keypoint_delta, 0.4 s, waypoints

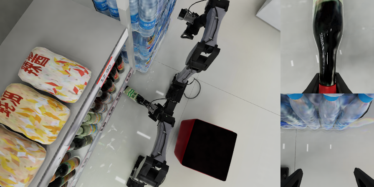R 274 736 538, -40 89 23, 41 -5 91, 92. L 72 904 73, -37 85 36, 61 -6 79, 27. Camera 957, 0 98 19, 100 0 0

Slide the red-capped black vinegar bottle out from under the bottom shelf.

R500500500500500500500500500 L557496485507531408547522447
